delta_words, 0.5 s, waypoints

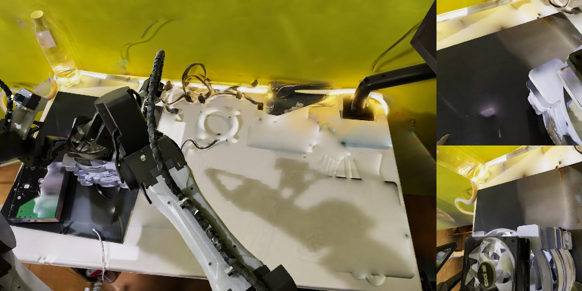R -195 583 397, -43 60 67, 78 63 -6, 88. L -368 655 429, 41 62 67, 85 1 -53, 79. Camera 754, 0 85 52, 100 0 0

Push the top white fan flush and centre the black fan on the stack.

R right 0 close 1 L right 6 away 1 tipright 1 open 1
